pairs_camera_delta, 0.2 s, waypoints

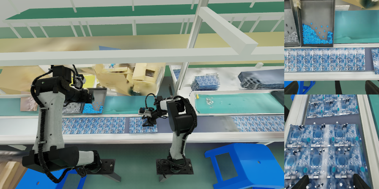R 10 197 848, -74 53 43, -4 -66 75, 62. L -318 26 646, 2 23 97, 100 0 -2, 94. Camera 793, -2 -65 -76

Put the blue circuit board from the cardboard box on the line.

R: position x=+0 y=+1 z=+5 rotation rx=+0.7 ry=+0.3 rz=+0.3 grip=-10 | L: position x=+0 y=+0 z=+0 grip=+1
